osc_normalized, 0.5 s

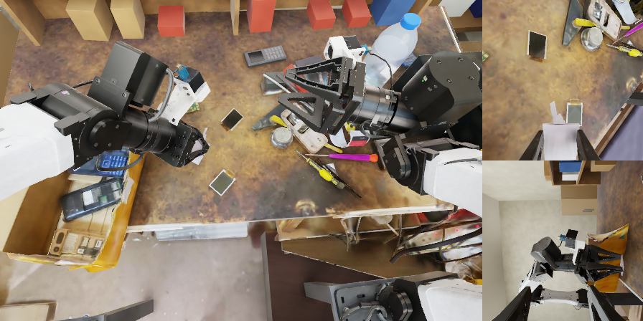R 329 -133 237, 34 94 0, -1 1 -100, 58. L 313 19 103, 16 -53 -83, -65 -69 32, 34. Camera 86 -17 590, 36 -8 -93, -11 -99 4

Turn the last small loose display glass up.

[0.000, 0.000, 0.000, 0.000, 0.000, 0.000, -0.22, 0.062, 0.027, 0.202, -0.463, 0.170, 0.295, 0.32]
